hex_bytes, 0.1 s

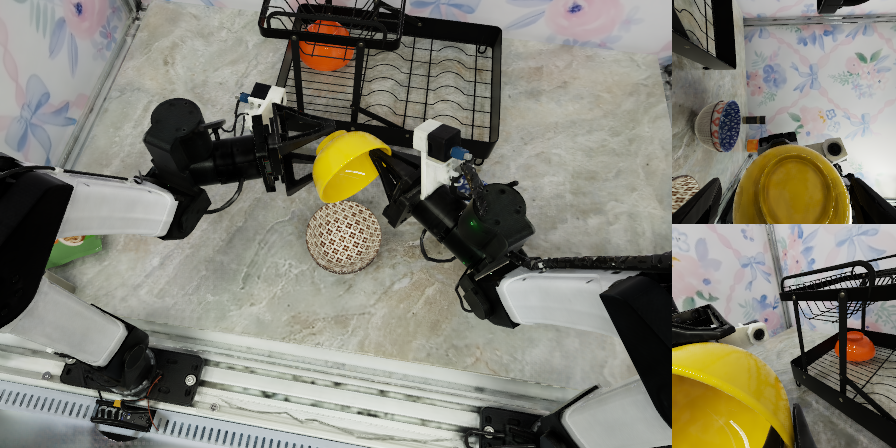R 58 527 350, -67 -3 74, 73 18 66, 5. L -19 520 359, 98 1 18, 1 -100 -3, 91. Camera 718, 0 91 42, 100 0 0

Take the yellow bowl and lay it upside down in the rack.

800800800800800800FFF7E580181A7FE7D4800033
